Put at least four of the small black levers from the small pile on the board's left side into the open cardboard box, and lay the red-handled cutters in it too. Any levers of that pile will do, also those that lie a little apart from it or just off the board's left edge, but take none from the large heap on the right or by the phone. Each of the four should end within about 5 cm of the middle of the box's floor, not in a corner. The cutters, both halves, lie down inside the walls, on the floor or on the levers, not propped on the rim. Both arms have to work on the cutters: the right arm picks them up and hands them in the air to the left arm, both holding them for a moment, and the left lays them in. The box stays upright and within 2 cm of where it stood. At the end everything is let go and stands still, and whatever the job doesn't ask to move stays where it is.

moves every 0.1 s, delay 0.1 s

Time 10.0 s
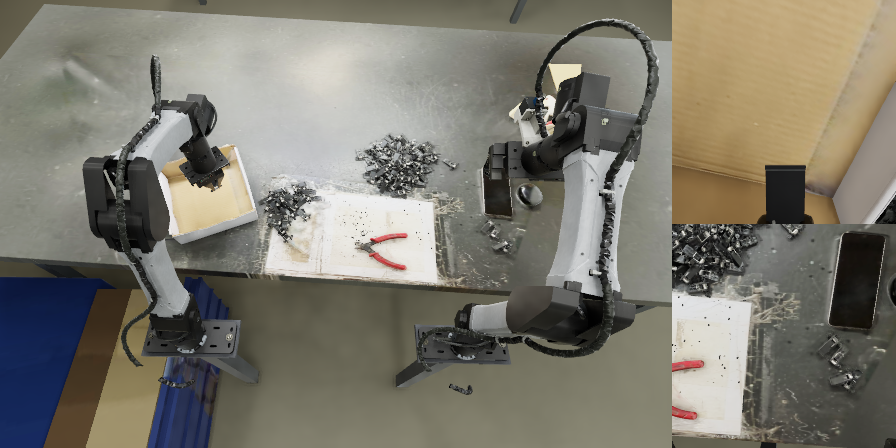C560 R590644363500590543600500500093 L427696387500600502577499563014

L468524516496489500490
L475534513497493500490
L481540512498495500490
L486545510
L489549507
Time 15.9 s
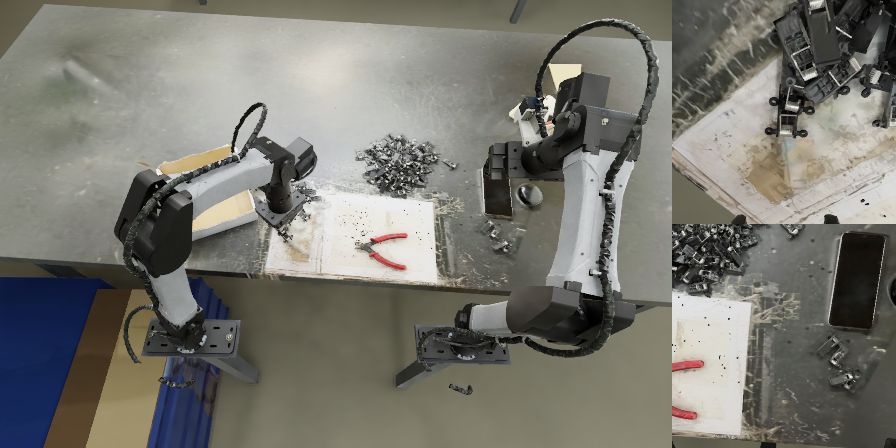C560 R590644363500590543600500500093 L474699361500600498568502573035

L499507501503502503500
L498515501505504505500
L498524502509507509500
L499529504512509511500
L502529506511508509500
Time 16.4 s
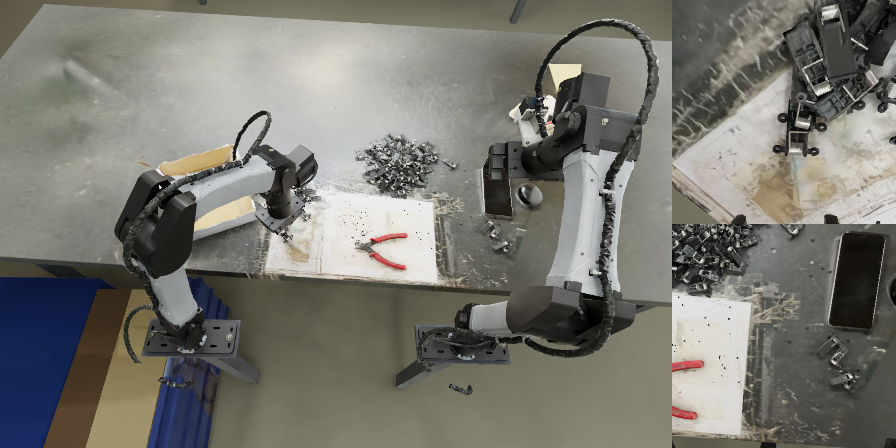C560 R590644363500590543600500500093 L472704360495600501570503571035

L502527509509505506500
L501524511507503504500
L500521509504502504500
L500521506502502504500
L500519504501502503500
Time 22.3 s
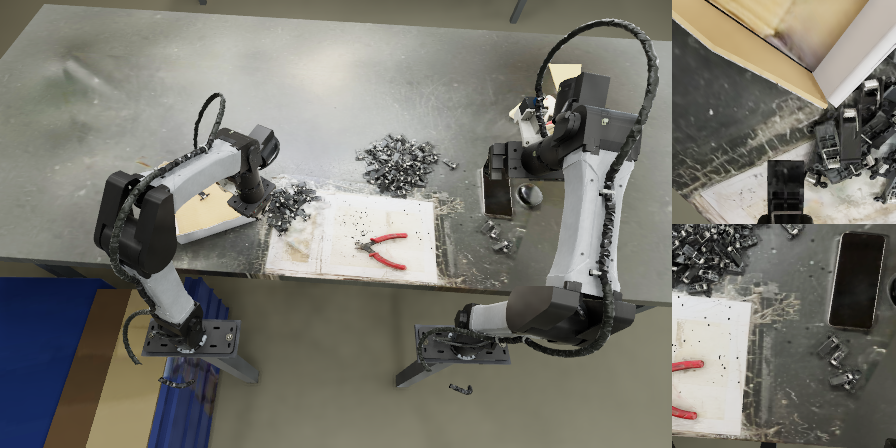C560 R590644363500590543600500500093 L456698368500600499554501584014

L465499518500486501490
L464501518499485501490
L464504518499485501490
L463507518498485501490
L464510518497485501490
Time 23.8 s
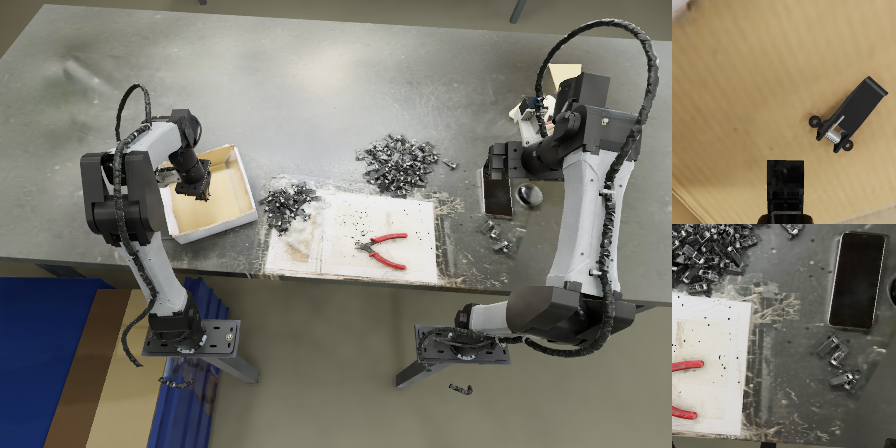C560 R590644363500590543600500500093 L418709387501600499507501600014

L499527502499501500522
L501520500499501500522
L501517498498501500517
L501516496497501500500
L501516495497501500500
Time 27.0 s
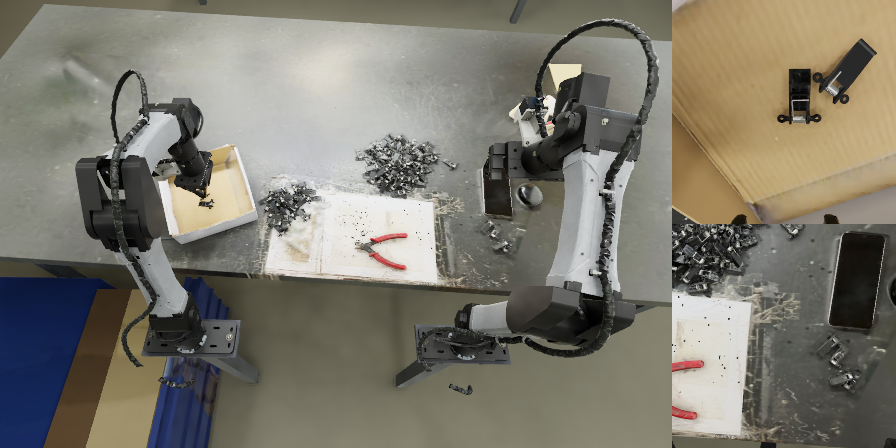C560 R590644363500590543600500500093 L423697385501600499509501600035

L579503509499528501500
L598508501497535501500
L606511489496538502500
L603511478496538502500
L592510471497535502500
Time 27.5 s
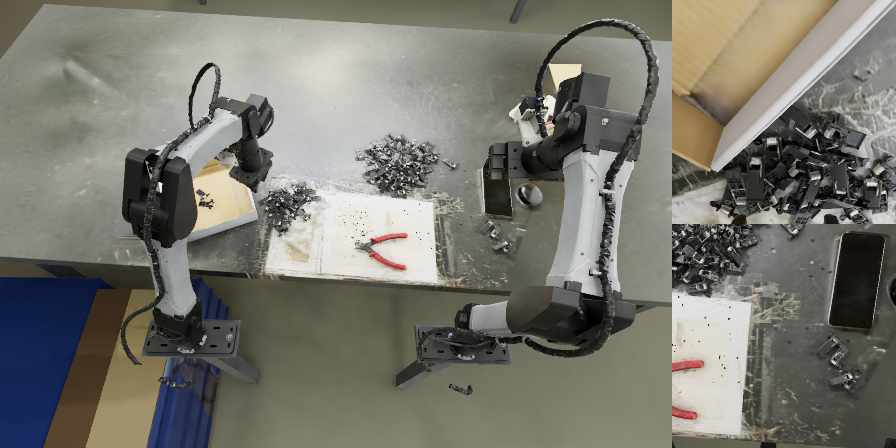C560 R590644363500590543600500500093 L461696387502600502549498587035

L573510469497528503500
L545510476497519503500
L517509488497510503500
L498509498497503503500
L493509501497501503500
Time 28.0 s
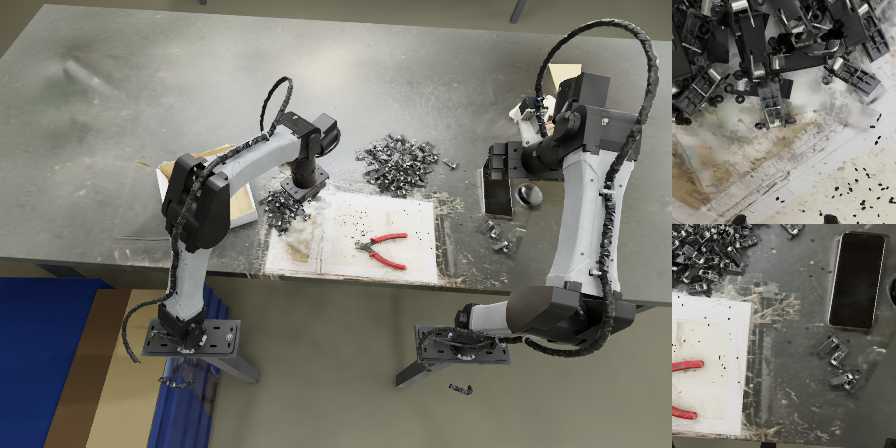C560 R590644363500590543600500500093 L487697377502600501575498566035

L494509502497501503500
L494509502498500503500
L494509502498500502500
L494508502
L495506501
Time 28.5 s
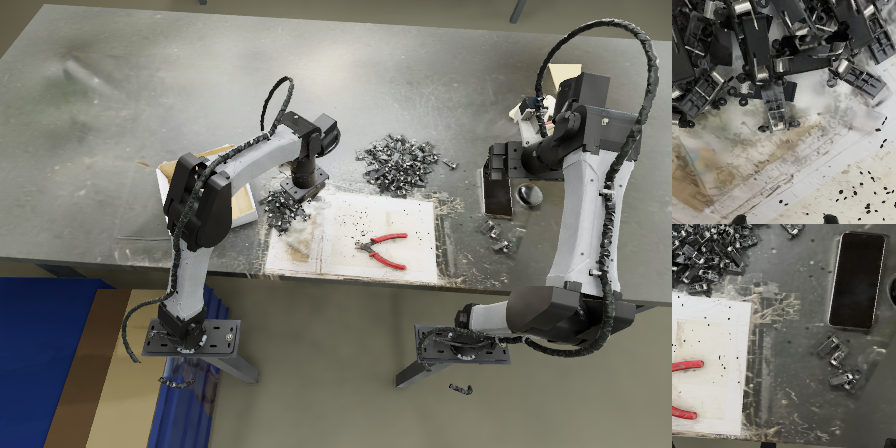C560 R590644363500590543600500500093 L487698377501600500575500566035

L497505500
L499503499
L499502499
L499502499
L499502499
hold
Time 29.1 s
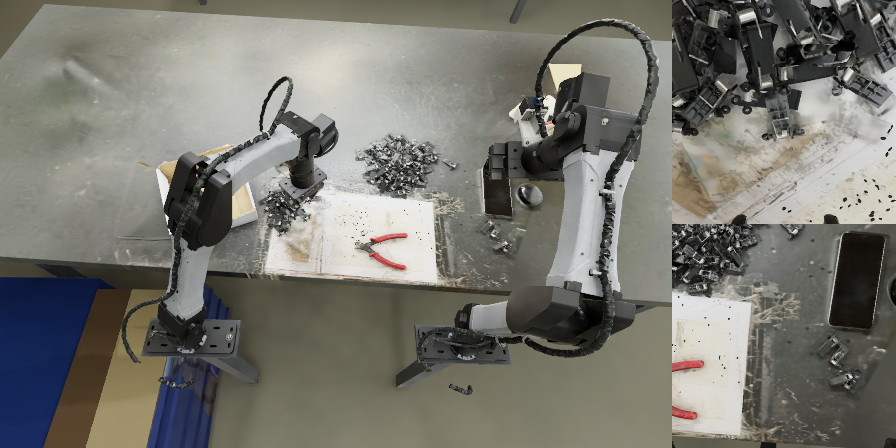C560 R590644363500590543600500500093 L486699377500600499575501566035

hold
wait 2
L500512500500495500500
L500524500500489500500
L500532500500487500500
L502531503501487499500
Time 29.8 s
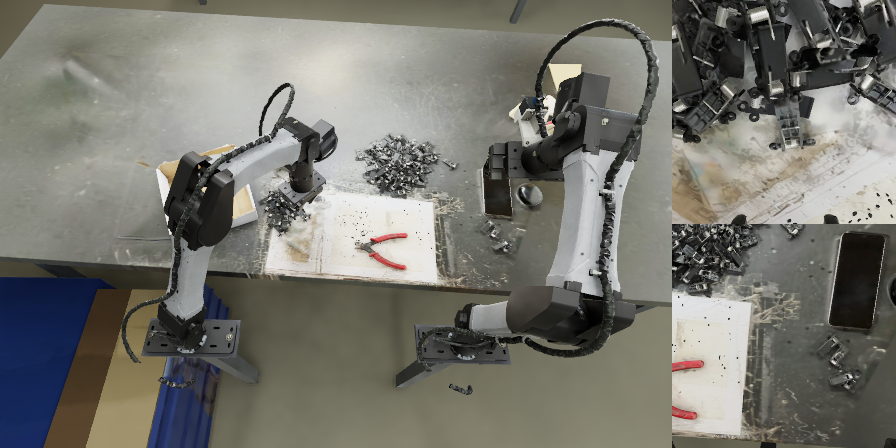C560 R590644363500590543600500500093 L485703376498600497573503569035

L503526506502488498500
L504516507503491498500
L504513506503493498500
L503511505502495498500
L502512504501496499500
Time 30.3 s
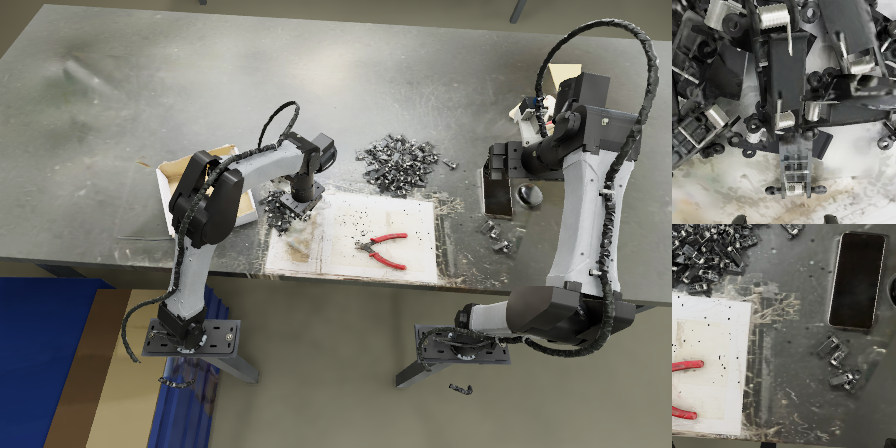C560 R590644363500590543600500500093 L485713376499600497566503575035

L502511503501497499500
L502510503
L501510502
L501509502
L501509502
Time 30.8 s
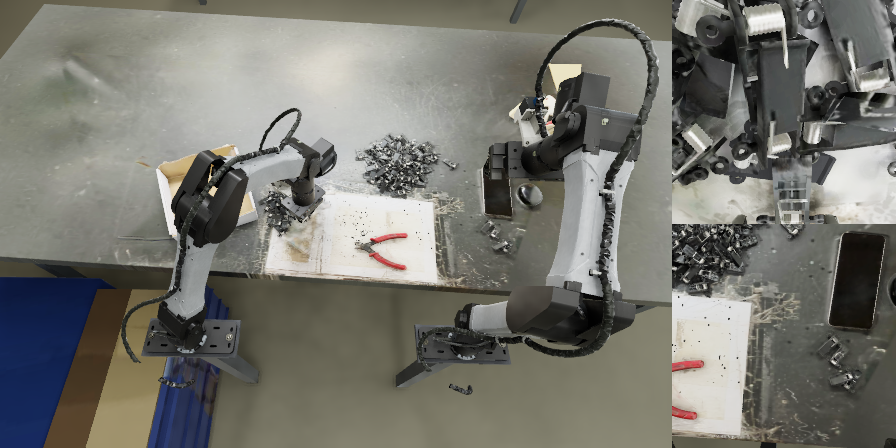C560 R590644363500590543600500500093 L485717377499600498565502576035

L501505502
L501502502
hold
hold
L500500500500498500471
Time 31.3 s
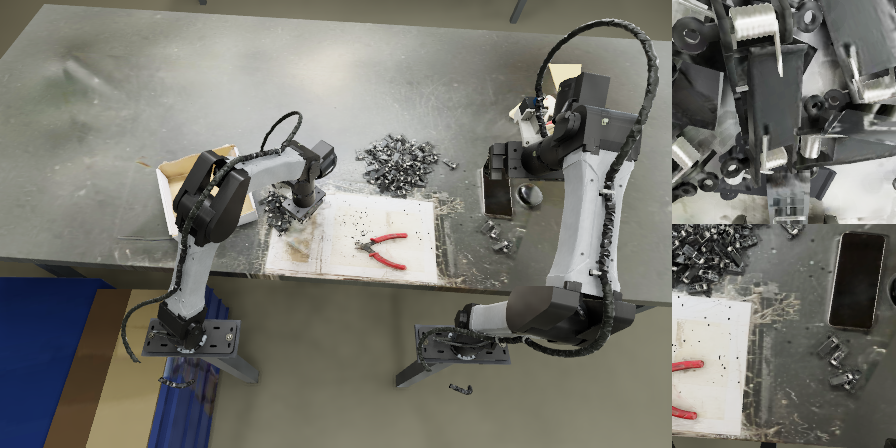C560 R590644363500590543600500500093 L485719377500600498565502576035

L500500500500498500471
L500500500500498500487
L500500500500498500493
L500500500500499500493
L500500500500500500493
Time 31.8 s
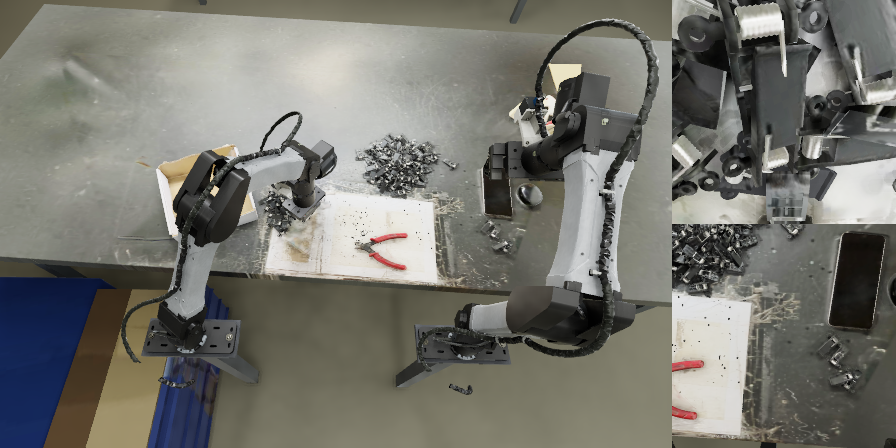C560 R590644363500590543600500500093 L485719377500600498564501577014

L499487501
L498473501
L493461502
L490450505
L491457504
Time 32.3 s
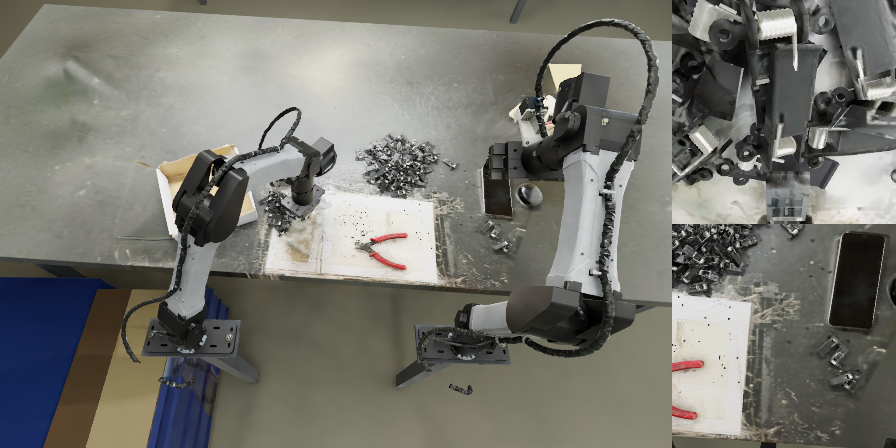C560 R590644363500590543600500500093 L484716377498600497563504578014

L495465502502501498490
L499475500502502498490
L501481499502503498490
L502482501503503498490
L503482502503503498490
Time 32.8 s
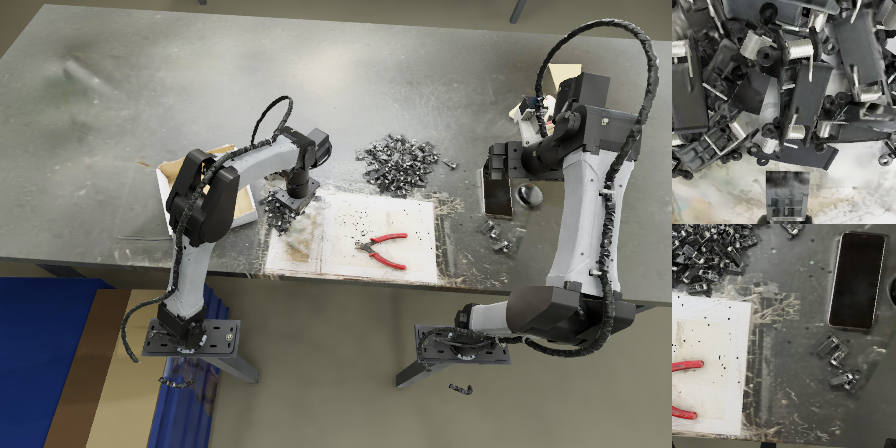C560 R590644363500590543600500500093 L482710377498600496562505579014

L503483502503502498490
L503487502502502498490
L502494501
hold
hold
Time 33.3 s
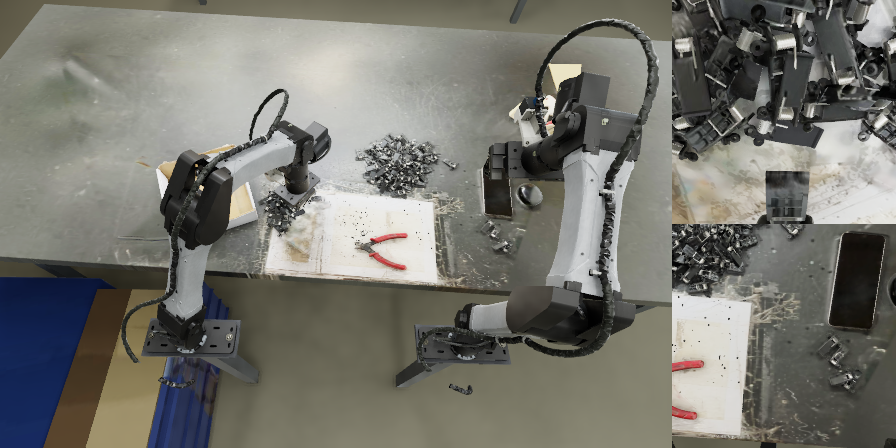C560 R590644363500590543600500500093 L482705378500600498563501577014

L501502500
hold
L501502500
L501502500
L501502500
L501502500
L500502499
L500502499
L500502499
L489496502500504500490
L478489506500509500490
L466484509500513500490
L457479511500515500490
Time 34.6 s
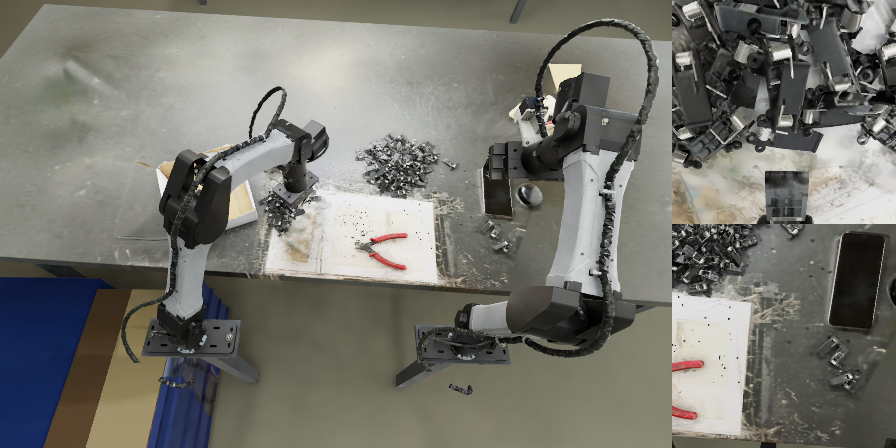C560 R590644363500590543600500500093 L480705379499600498567502574014

L455479510500518500490
L456482508500521500490
L456489507500523500490
L456493507500524500490
L455496506499524500490
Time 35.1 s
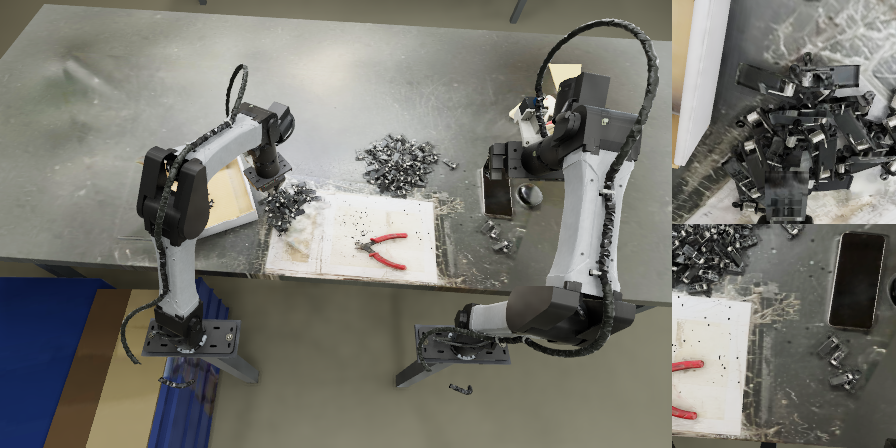C560 R590644363500590543600500500093 L463699386500600499580501560014

L456496508500524500490
L457496508500524500490
L457496508501525500490
L457496508501525500490
L457496509501525500490
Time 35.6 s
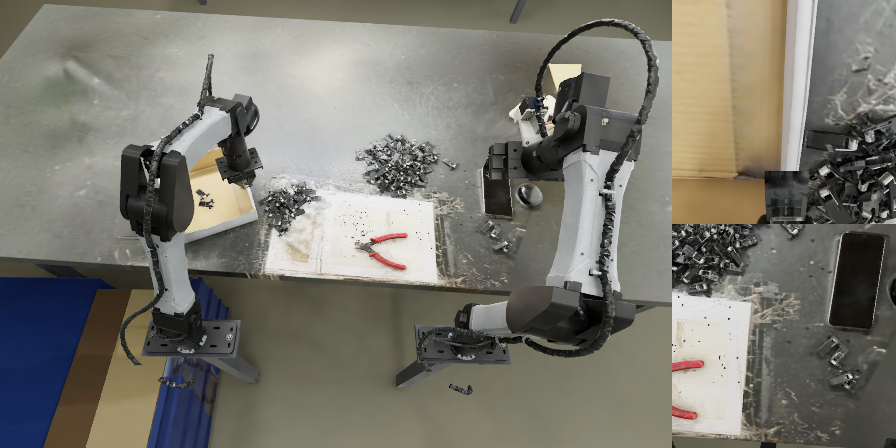C560 R590644363500590543600500500093 L445699390499600498593502537014

L458498509501524500490
L458499511501524500490
L461506513501522500490
L464514514501520500490
L471528511500515500490
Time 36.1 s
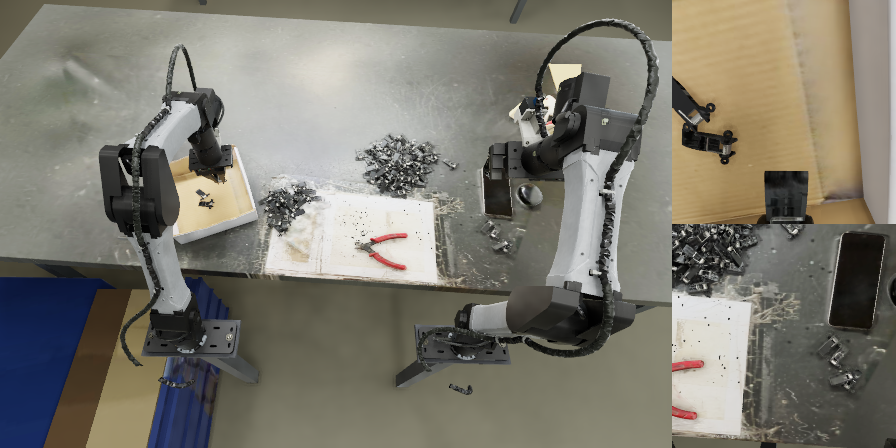C560 R590644363500590543600500500093 L428699394499600499599501513014

L478537510500511500490
L483542508501507500490
L486545506501505500490
L490539506
L493532506
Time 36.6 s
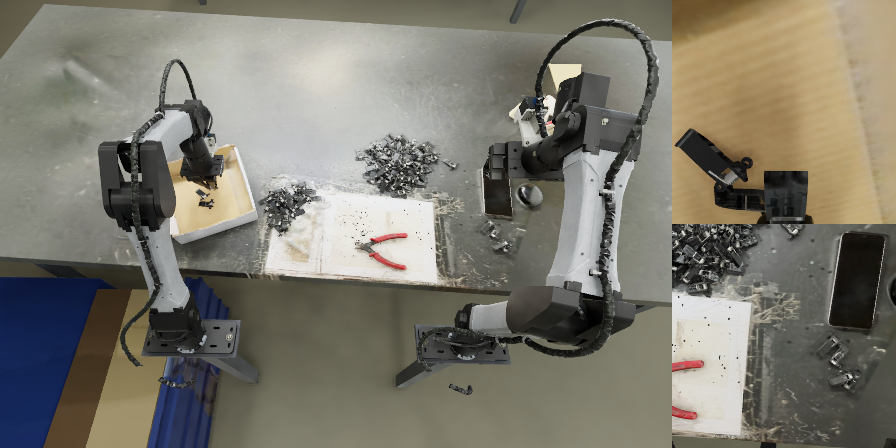C560 R590644363500590543600500500093 L421710396499600497600501502014

L496521506502501500514
L496514504501500500514
L497511502501499500511
L497510500
L497510500
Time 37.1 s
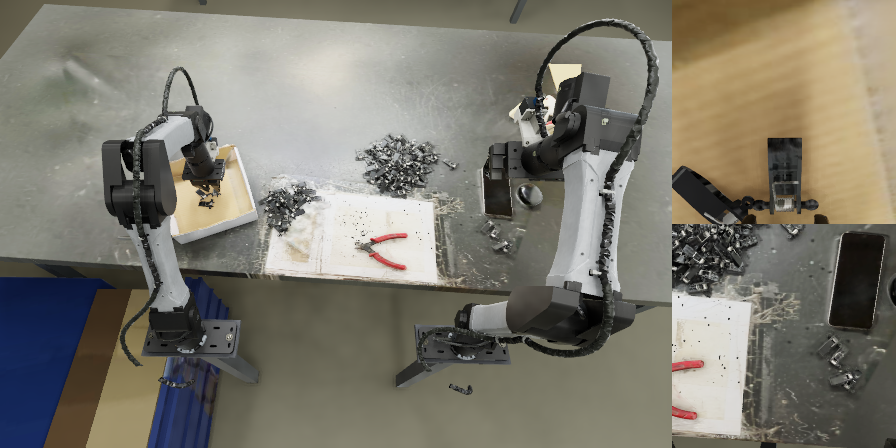C560 R590644363500590543600500500093 L420714397499600499600501501027

L497509499
L497496498
L498481498
L504467498
L508455499
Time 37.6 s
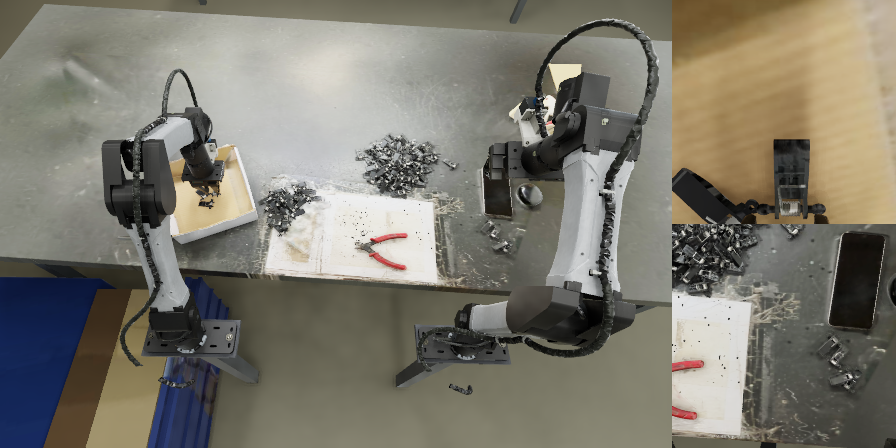C560 R590644363500590543600500500093 L419715397499600498600501501027

L513449498
L516445495
L514455495
L511467495
L506479495
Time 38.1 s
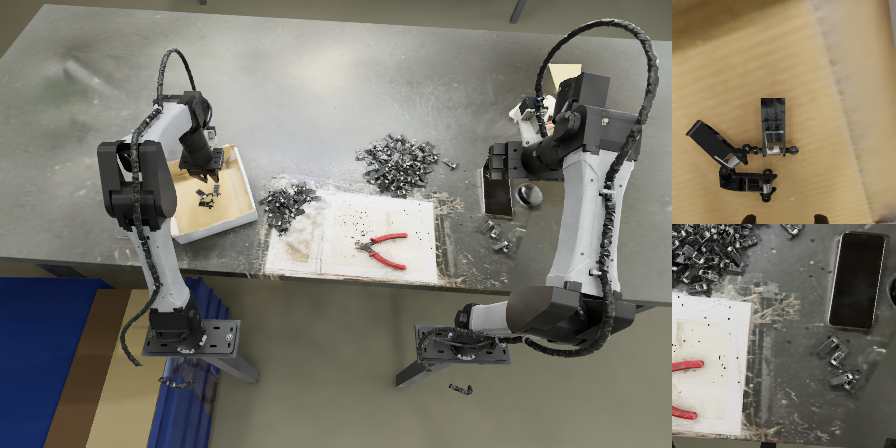C560 R590644363500590543600500500093 L422703397499600498600501501027

L504483497
L503484500
L503484501
L503484502503500500500
L502487503503500500500
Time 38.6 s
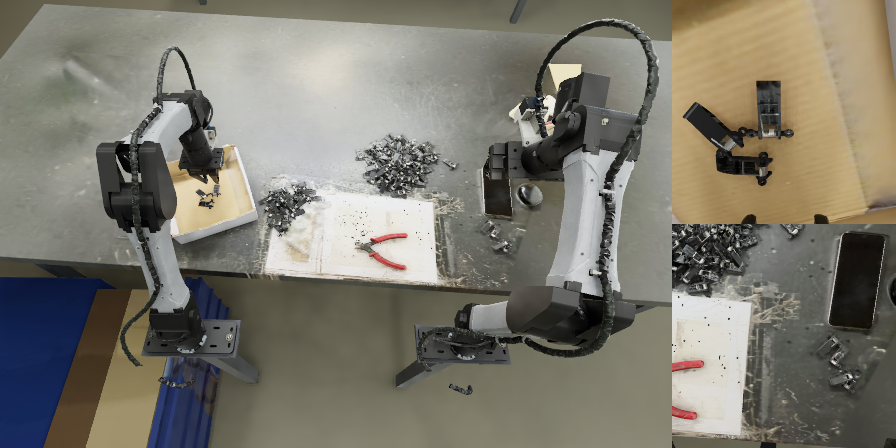C560 R590644363500590543600500500093 L423701395499600496600501502027

L502492502
hold
L501502499
L500503500
L500503500
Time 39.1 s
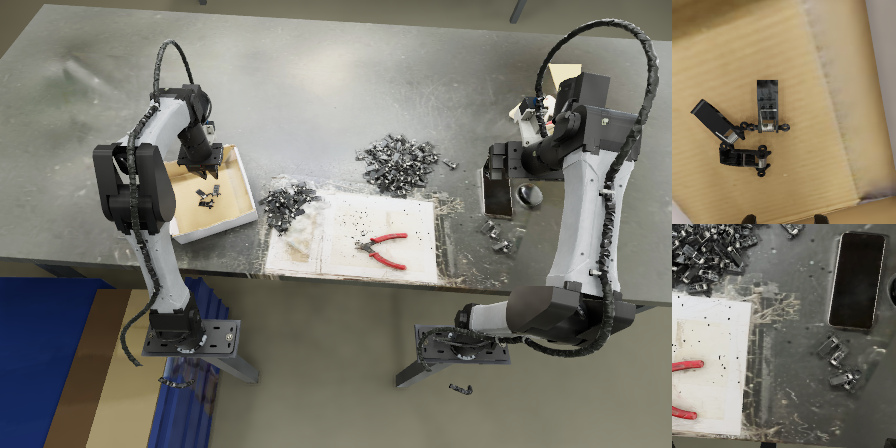C560 R590644363500590543600500500093 L423698396499600499600501502027

L500502500
L500502500
L500502500
L500503500
L500502500
L500502500
L504502501500503500500
L515502505500511500500
L532502509500522500500
L550501513501535500500
L565504512500546500500
L575508506498554501500
L582509500498560502500
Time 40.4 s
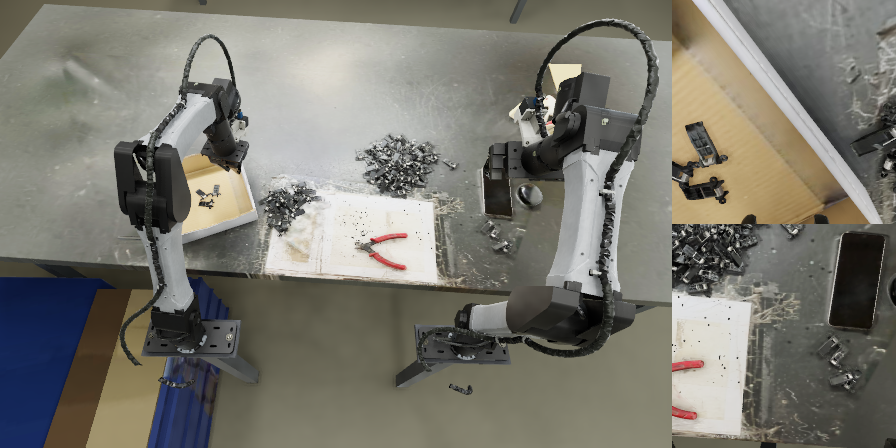C560 R590644363500590543600500500093 L441696401500600503594501467027

L584510493498562502500
L581510487498561502500
L573510483499558502500
L562510481499551503500
L547510482498542503500
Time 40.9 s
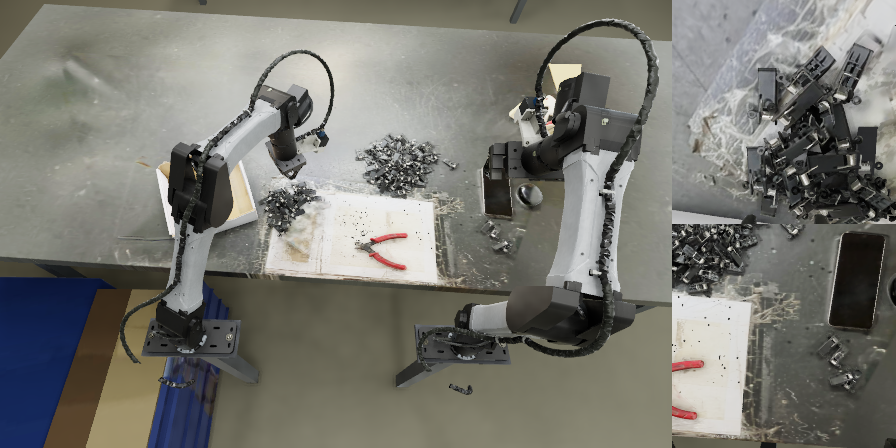C560 R590644363500590543600500500093 L478697398502600505545504411027

L529510488498529503500
L510510495498517502500
L498510499497508502500
L496509501497504502500
L496509501497502502500
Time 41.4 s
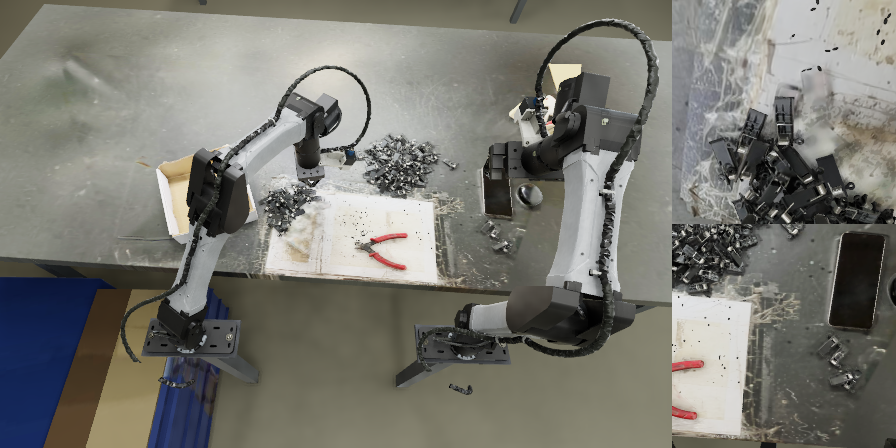C560 R590644363500590543600500500093 L490697394502600505515505401027

L497509502498502502500
L496510501
L496509501
L497505501
L498503501
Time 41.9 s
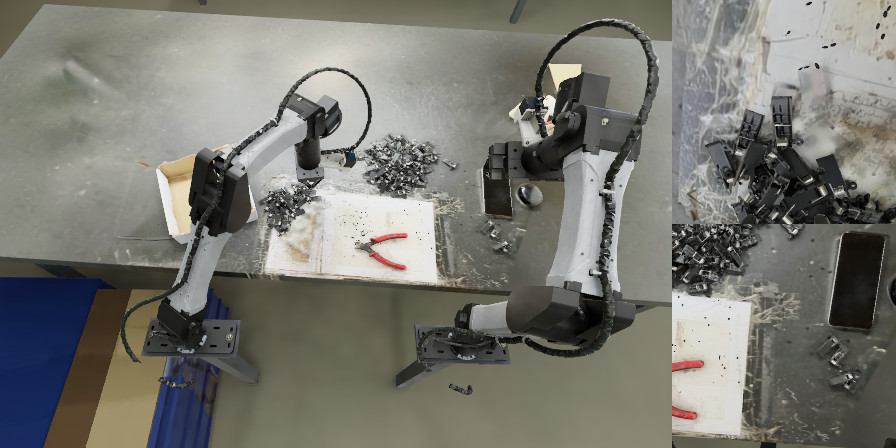C560 R590644363500590543600500500093 L489698394501600504513504401027

L499502501
hold
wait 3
L501512500499500500500
L502525501498500501500
L502536501
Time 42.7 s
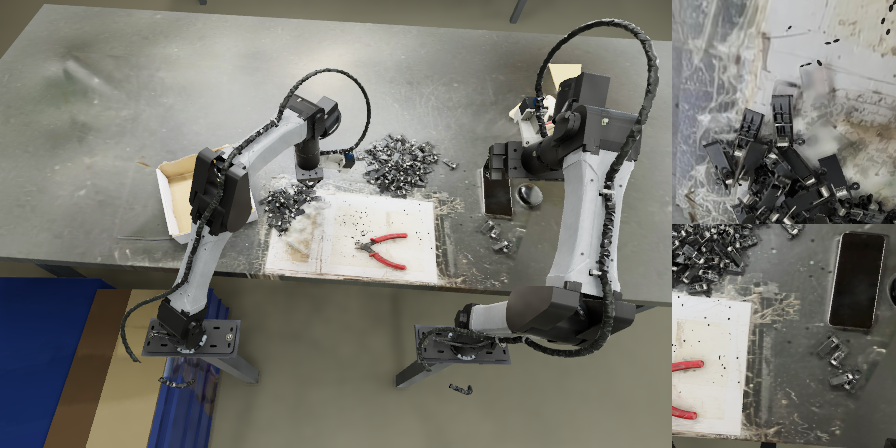C560 R590644363500590543600500500093 L489699394500600503513503401027

L502540500497500501500
L502535500
L503522502
L504516502
L503515502
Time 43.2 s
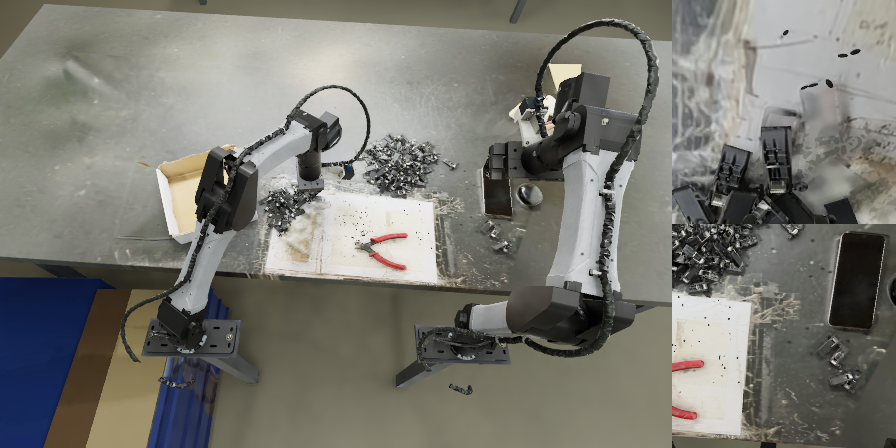C560 R590644363500590543600500500093 L489712394498600500513500401027

L502516500
L501517499
L501516499
L501515498
L501515498
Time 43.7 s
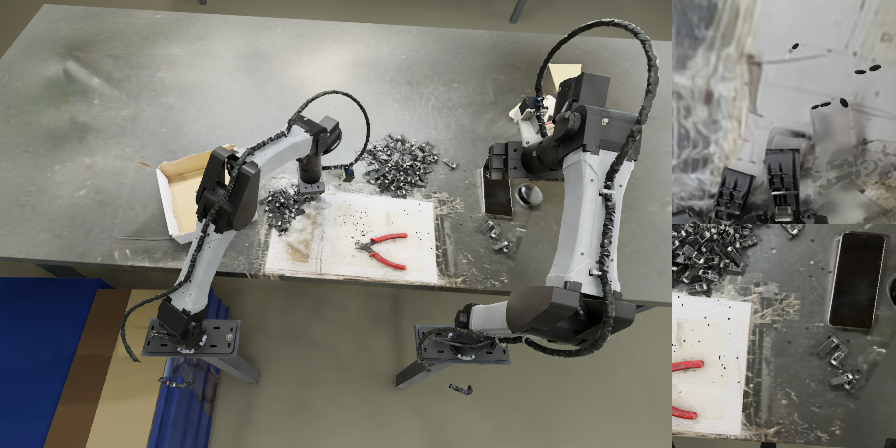C560 R590644363500590543600500500093 L489716394499600501513501401027

L501514498
L501511498
L501508498
L500506497
L500506497
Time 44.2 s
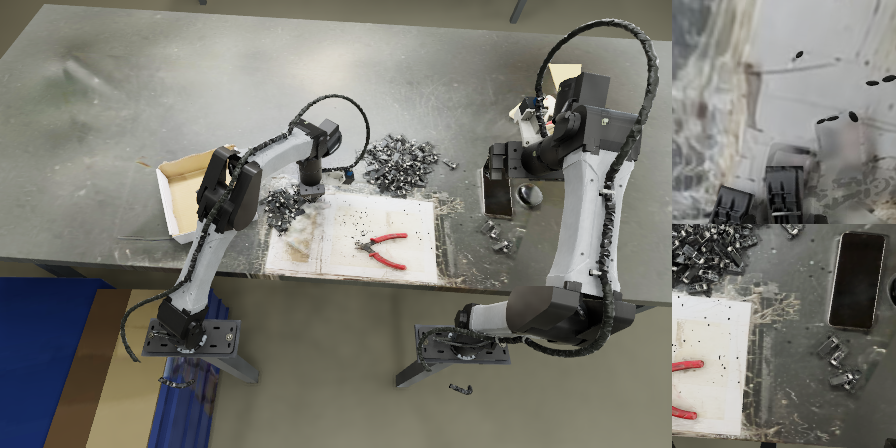C560 R590644363500590543600500500093 L489718395499600502513502401027

L500506497
L500504497
L501503498
L501502499
hold
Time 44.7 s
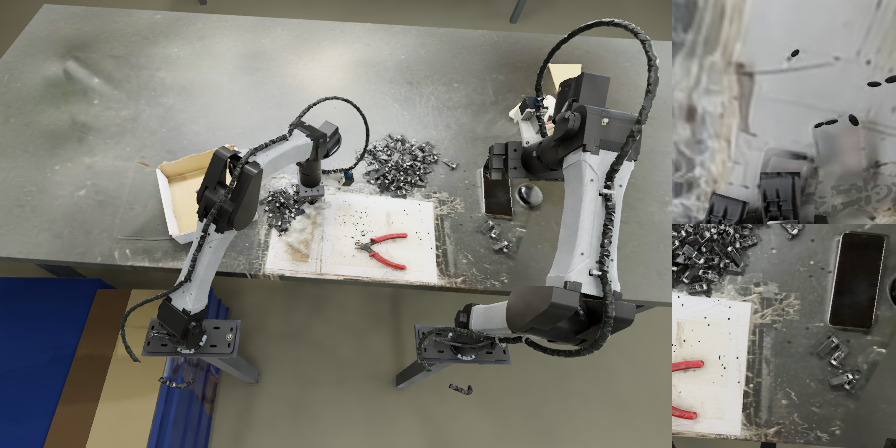C560 R590644363500590543600500500093 L489719394499600501513501401027

hold
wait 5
L501500499499500500480
L501500499499500500480
L500500500500501501491
L500500500500501501493
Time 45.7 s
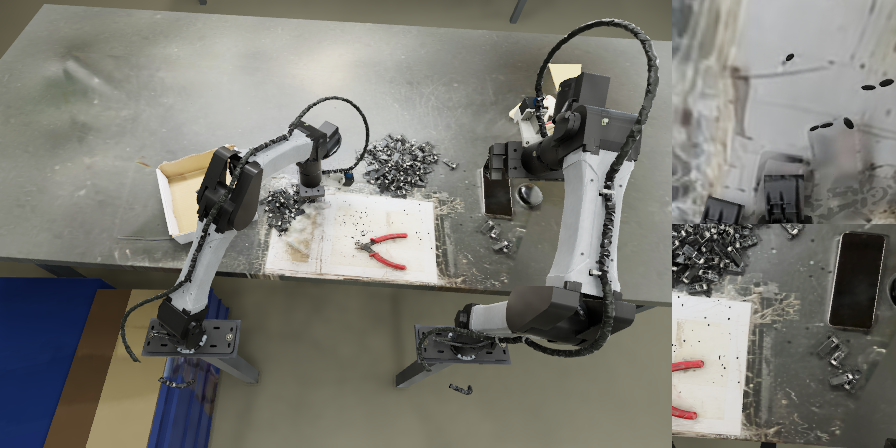C560 R590644363500590543600500500093 L489719394499600500513500401014

L500500501500500501493
L500500500500500501493
L505496501
L510492502
L507480502
